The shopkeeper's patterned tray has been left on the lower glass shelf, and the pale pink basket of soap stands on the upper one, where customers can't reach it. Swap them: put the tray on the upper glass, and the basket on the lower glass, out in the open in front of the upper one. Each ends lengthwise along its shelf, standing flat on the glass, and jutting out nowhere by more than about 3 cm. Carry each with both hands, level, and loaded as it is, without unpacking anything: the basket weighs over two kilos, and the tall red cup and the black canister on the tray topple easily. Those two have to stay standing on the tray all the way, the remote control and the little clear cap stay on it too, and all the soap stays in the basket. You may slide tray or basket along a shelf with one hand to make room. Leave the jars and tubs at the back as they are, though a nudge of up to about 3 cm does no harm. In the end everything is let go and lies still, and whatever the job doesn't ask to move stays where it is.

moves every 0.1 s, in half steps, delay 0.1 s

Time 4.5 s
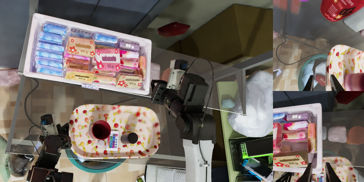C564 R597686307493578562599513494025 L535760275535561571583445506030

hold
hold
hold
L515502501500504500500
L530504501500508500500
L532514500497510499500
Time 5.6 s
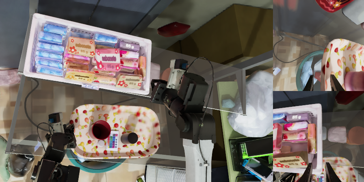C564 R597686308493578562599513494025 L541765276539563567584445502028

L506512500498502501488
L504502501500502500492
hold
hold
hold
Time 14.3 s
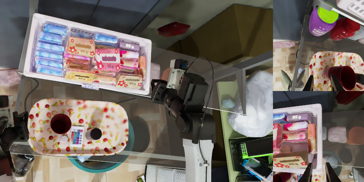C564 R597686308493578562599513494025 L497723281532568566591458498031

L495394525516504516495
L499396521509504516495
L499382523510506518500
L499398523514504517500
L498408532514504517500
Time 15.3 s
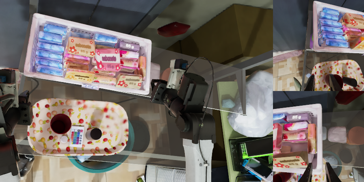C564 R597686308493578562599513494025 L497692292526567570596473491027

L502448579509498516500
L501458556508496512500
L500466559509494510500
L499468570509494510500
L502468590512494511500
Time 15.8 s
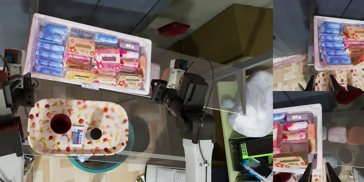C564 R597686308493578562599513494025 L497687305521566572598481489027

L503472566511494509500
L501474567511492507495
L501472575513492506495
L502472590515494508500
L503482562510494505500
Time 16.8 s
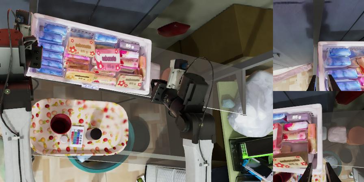C564 R596686308493578562599513494025 L498687330514562577599490490022

R498500501 L504484532506496500500
R498498501 L507480527506496500500
L506482525506496500500
L507488523
L505492523
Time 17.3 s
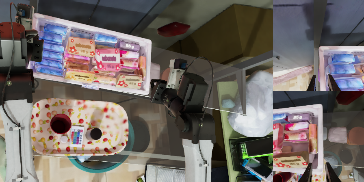C564 R596686308493578562599513495025 L498689335513561578599491490022

L505490523
L506486519
L507484515
R499504498 L507482510
R499504498 L505482509
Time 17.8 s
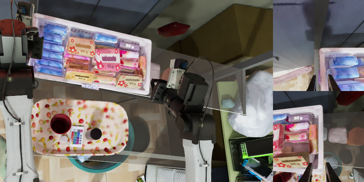C564 R596685308493578562599513495025 L498690337513561578599491491022

R500504500 L505480509
R502504499 L505482509
L506486506
L503494503
hold
hold
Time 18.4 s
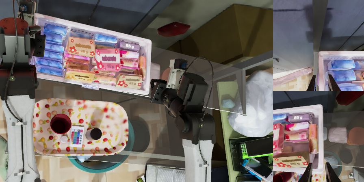C564 R596686308493578562599513495025 L499688338512559580599491491022

hold
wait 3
R500516500496500499500 L502514499496502499500
R499532498493500498500 L504530499493502498500
R497548499489500497500 L505550496489502499500
R497562497485500499500 L506564494485502499500
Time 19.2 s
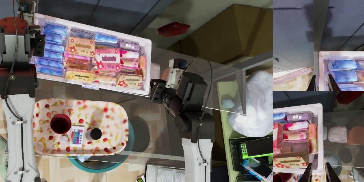C564 R596687308493579561599513494025 L499689339512560579599490492022

R496568499483500499500 L508572493482502497500
R494568502483498499500 L508576493482502497500
R495558504487498498500 L508572491482502497500
R495548504489498499500 L508562491485502499500
R495540504491498499500 L508554491487502498500
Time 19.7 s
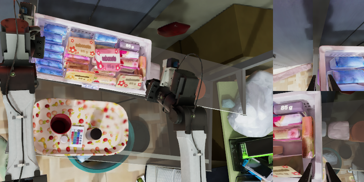C564 R596697309494583555599512493025 L499697339513565575599489492022

R496536506493498498500 L509552489487502498500
R495526504 L507546489489502497500
R494514502 L507540489489502499500
R496506499 L505534490491502499500
R496504499 L505530490491502499500
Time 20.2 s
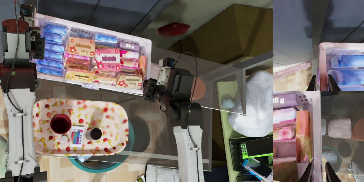C564 R596701310494585552599511493025 L499700339513566574599489492022

R496504499 L505530490491502499500
R496504499500498500494 L505530490491502499493
R496506499498498501494 L506526492493502498493
R497506499 L504518494
R497506499 L503506497
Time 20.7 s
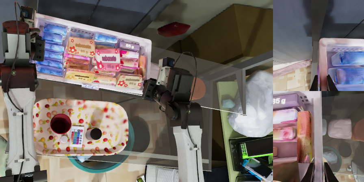C564 R596701310494585552599511493019 L500703338514569571599488493016

R497504499
R499504498
R499502498500500500481 L504500499500502500485
R499500498500500500481 L504500499500502500485
hold
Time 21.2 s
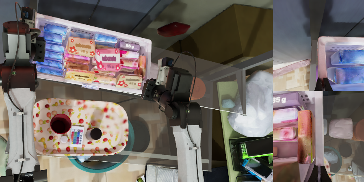C564 R595702310494585552599511494005 L500704338515569571599487492005

R504502499
R504502499
R504492499 L498492501
R501484497 L498482501
R500466500 L498464501503500501497
R501448502 L497442503
R499440504508502504496 L497434505509500501497
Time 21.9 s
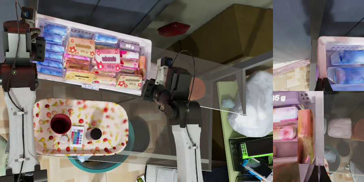C564 R595702310496587549599508494005 L500704337514571569599487492005

R498434507513502506496 L496428508513500500497
R497434509515502508496 L497428509515500501497
R497436509515502508496 L497428509515500501497
R497436509517502507496 L497430509517500501497
R497436509517502507496 L497430509517500501497
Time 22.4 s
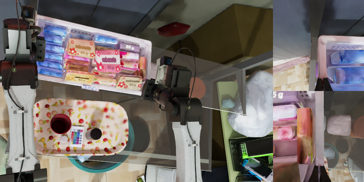C564 R595701309496589546600507494005 L500704337514573567599487493005

R497436509517502507496 L497430509517500501497
R497436509517502507496 L497430509517500501497
R497438509517502507496 L497432509517500501497
R497442511519502506496 L497434511519500500497
R497444511519502506496 L500436513519500500497
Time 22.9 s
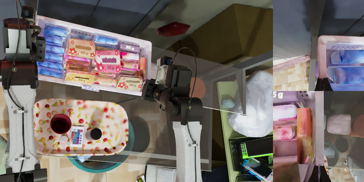C564 R595701308496589545600507494005 L500704336514574566599487493005

R497446511517502507496 L501438510519500500497
R497448509516502505496 L501440510517500501497
R498452507514502506496 L502446508515500501497
R497462503513500506496 L501458502511500501497
R497470499508500506496 L501470497506500500497
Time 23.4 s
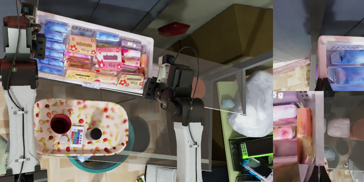C564 R595698310496587549599508494005 L500700338514571569599487493005

R498474494506502504496 L500476494
R498476494506502504496 L502478493
R498476494506502504496 L502478493
R498476494504502505496 L500478494
R498480494 L501482496
R499486496 L501488496
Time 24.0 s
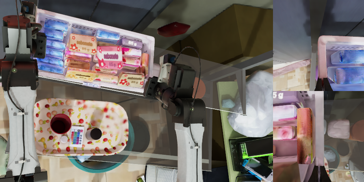C564 R595696310495586550599509494005 L500697338514569571599488493005

R497492497
L502504499
L502508499
L500508500
L500508500
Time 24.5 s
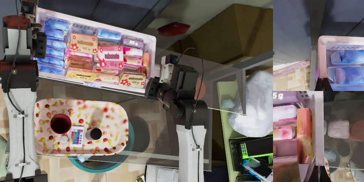C564 R595695310495586551599510493005 L500695338514568572599488492005

L500508500
L501508502
L501506502
L501506502
L501506502
L501506502
L501506502
R507498496 L506504494
R515496489 L515502487
R534492470497498499496 L532498469496500499497
R554486451 L554492451494500500497
R570486435493498498496 L568490438492502501497
R577490431492498496496 L575492434492502501497
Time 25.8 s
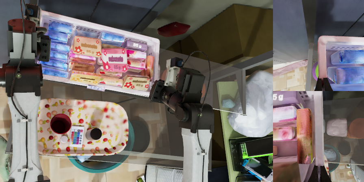C564 R599692306494586551599512492005 L505693334514569571599487492005

R571502435491496497496 L569502434490500501497
R566518437489494497496 L563514434489500504497
R563530440489494497496 L558526433489500504497
R564536439487494498496 L560532432487498504497
R566540439487494498496 L562536432487498504497
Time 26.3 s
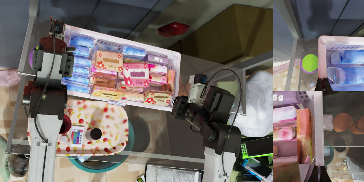C564 R614684293495586551599511490005 L520687323516569571599486490005

R567542441489492497496 L562536432489498504497
R566546439489492497496 L561538430489498504497
R564550439487492498496 L559540428489498504497
R563554442487490500496 L557544429489498506497
R563558442487490500496 L557546429487498506497
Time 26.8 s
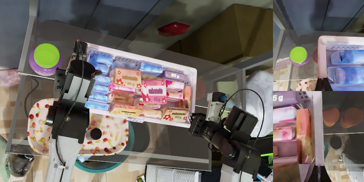C564 R628683280497586551599510489006 L534686311518569571598485489005

R541560459486490502496 L536546448487496506497
R541562459486490502496 L536548448487496506497
R545566456484488503496 L538550443488496508497
R554568447485488505496 L547550432488496508497
R561566442485488505496 L557550429490496507497
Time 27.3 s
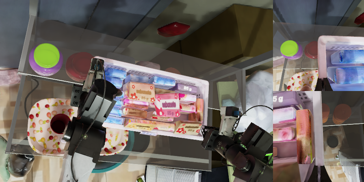C564 R639682270499585552599509487006 L545686301519569570598485489005

R561566440485488505496 L557548429490496507497
R559570443485488507496 L554546432490496509497
R534572464484486509496 L528544451491496511497
R533574464485486511496 L526544450491496511497
R537578459483484514496 L530544444492494513497
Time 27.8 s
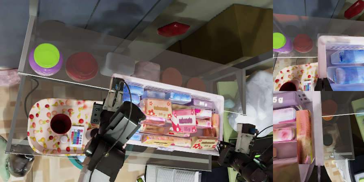C564 R653681259503585552599506486006 L559687291521570569598483488005

R550580448483486514496 L544542433494496513497
R559588447483486514496 L552552435494496513497
R562596457483484514496 L552560439494494513497
R558602464485484518496 L550560446496494514497
R558620479484482522496 L549572457496494514497
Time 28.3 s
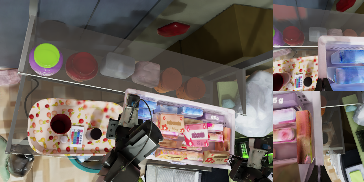C564 R666682247507585552599502484006 L572690280523570567597481487005

R558636490485482524496 L550586467497494516497
R558642496483482525496 L551596477495494516497
R560654497483484525496 L555608488495496516497
R539642498481486525496 L535596491495496516497
R536648501483486525496 L534600493495496516497
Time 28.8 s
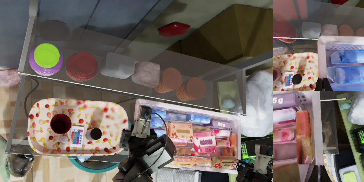C564 R678689244507585553599501485005 L584697274522570568597481488005

R532648502483486526496 L529598493495496518497
R523640501485486526496 L520588496497496518497
R528656495482486529496 L525602492496496520497
R515642495484488528496 L513586494496498520497
R524654496484488528496 L523598495498498520497
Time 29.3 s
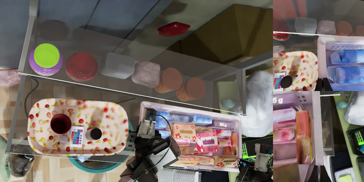C564 R686695245508585552599499486005 L592704274523570567597479488005

R511644494484488528496 L511586494498498520497
R517650494484488528496 L515592495498498520497
R525662492485488530496 L522602491497496522497
R517652493485488530496 L517592493499496521497
R524658490484490528496 L525600492498498520497
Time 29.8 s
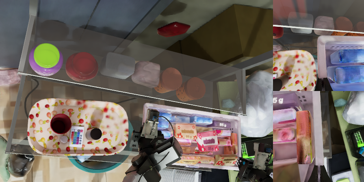C564 R692704245506586551599500488005 L598713274523571566597479489005

R527646491487490525496 L527592498502498518496
R536650495490492522496 L538596500504498518496
R542660493491492524496 L541600497504498520496
R524642490491492524496 L524578496504498520496
R518632490491492524496 L518572496504496520496
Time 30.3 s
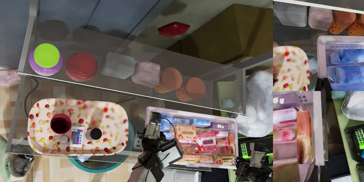C564 R701717245504587549599502488005 L607726274523573565597479489005

R517634493492492521496 L516576499506496519496
R525648494494492521496 L524590503507496517496
R512640492492492521496 L512582498506496519496
R498632486491492524496 L498570494504498520496
R495634485491494524496 L496572495504498520496
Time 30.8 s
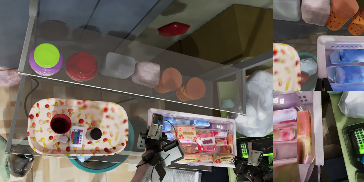C564 R708726246504587549599502489005 L614736274523573565597479489005

R500644487492494521496 L501586497506498519496
R499660485492494521496 L499600496506498519496
R489648480490494522496 L489586493504498520496
R481648475489494525496 L484584488503498522496
R477646474489496525496 L478584490503500522496
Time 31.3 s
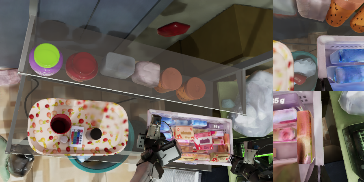C564 R712734247503587550599502490005 L617744274523572565597478490005

R474640473491496524496 L476576491503500522496
R469636470487496525496 L470568486502500525496
R464646467488496527496 L468576485502500525496
R467640469487496525496 L468574485502500525496
R464638467488496527496 L465572484500500525496
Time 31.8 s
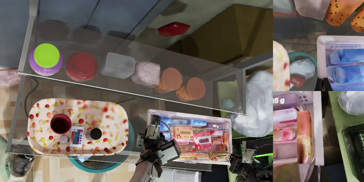C564 R713737248504586551600501490005 L619748275524571566597477490005

R461634464486496528496 L463566483500500527496
R461644464485496526496 L465580482500500527496
R461642464485496526496 L463580483500500527496
R461640464486496528496 L463578483500500527496
R459632463486496528496 L462570481500500525496
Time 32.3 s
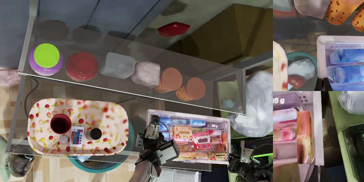C564 R713740249504586552600501490005 L619750275524571566597477490005

R460642462485496526496 L463582483500500525496
R460640462485496526496 L463582483500500525496
R459638463485496526496 L460578481500500527496
R456634462486496528496 L458572480498500528496
R456628462485496526496 L460568479500500527496
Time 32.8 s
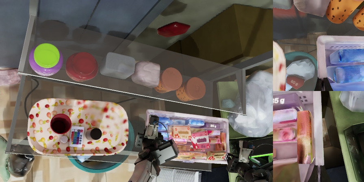C564 R714743249504586552600501490005 L619752275524571566597477490005

R456636462485496526496 L460578479500500527496
R456636462485496526496 L458578480500500527496
R456634462486496528496 L458574480500500527496
R456630462486496528496 L458570480498500528496
R456638462485496526496 L458580480500500527496
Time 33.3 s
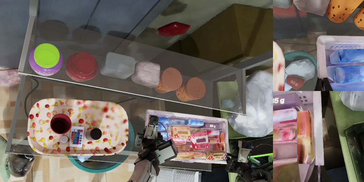C564 R714744249504586552600501490005 L619753275524571566597477490005

R456636462485496526496 L458580480500500527496
R454634462485496526496 L457578478498500528496
R454630460484496528496 L455572479498500528496
R454616460485496526496 L455558479498500528496
R454604460485496526496 L455546479498500528496
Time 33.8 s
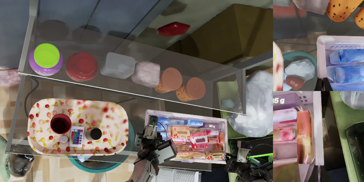C564 R714745249504585552600501490005 L620755276524571567597477490005

R454594460485496526496 L455536479500500527496
R454582462485496526496 L456524481500500527496
R456580468487496525496 L457520484502500527496
R459578471491496524496 L458518486506498525496
R461576477493496523496 L461516490506498525496
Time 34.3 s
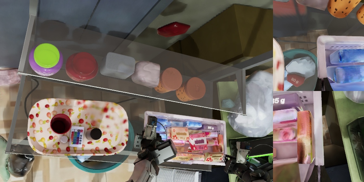C564 R713746247503587549599502490005 L619756274524573564597478490005

R461576477493496523496 L461518490506498525496
R461576477493496523496 L461516490508498525496
R461576477493496523496 L461516490507498523496
R462574481494496521496 L461516491507498523496
R463568484494496519496 L463518495507498521496
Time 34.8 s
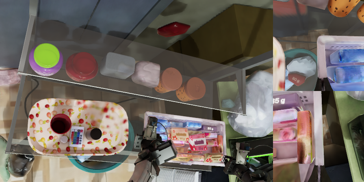C564 R713748246501587549599504490005 L619756273522574564597480490005

R467556488492496515496 L468516498506498517496
R474538492493496511496 L475516502504498513496
R483524493494496506496 L482514502503498510496
R487514494494498502496 L488514502502498506496
R490514495494498502496 L490512501
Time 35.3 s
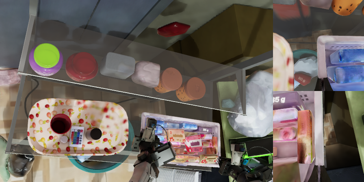C564 R710754245495587549599511491005 L615756273518573566598486489005

R490512495494498502496 L492512502
R492510494494498502496 L492510502
R494510494494498502496 L492510502
R496510493 L494510502
R496510495 L494510502
R496510495 L494510502
R498510494 L494510502
R498508494 L496510499
R498508494 L496510499
R498508494 L496510499
R501508496 L497508499
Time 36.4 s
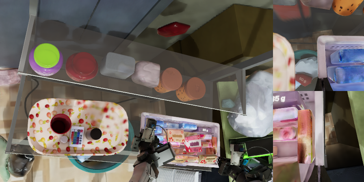C564 R709754244494587548599511491005 L615756273517573567599487489005

R501506496 L499508498
R501506496 L499508498
R501506497 L499508498
R501506497 L499508498
R501506497 L499508498
R501506497 L499506498
R501506497 L499506498
R501506497 L499506498
R499506498 L499506498
R499504498 L499506498
R499504498 L499506498
R499504498 L499506498
R499504498 L499506498
L501506497
L501504497
L501504497
R500502500500500500514 L502504499498500501514
R500502500500500500512 L502504499498500501513
R499498503502500499508 L502504499499500498509
R497498505 L506502498
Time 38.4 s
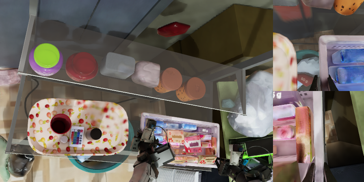C564 R709755243494589546599512489016 L614757273515573567599490489017

R497498505 L506504498
R497498505 L506504498
R497488499 L504494499
R498476494503498497500 L503484497498500494500
R499462490504500494500 L501470497499500492500
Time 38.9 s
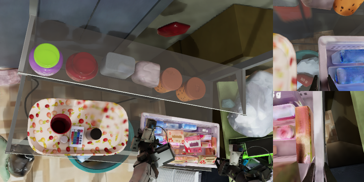C564 R709755243494589546599512489016 L614756273515572567599489489017

R501446485506502492500 L499456498501500489500
R511412488509500482506 L497424499504500486505
R514386491512500477506 L498394501506500481505
R512368492512488471506 L485366501509500482500
R507366489510478467500 L468356498506498487500
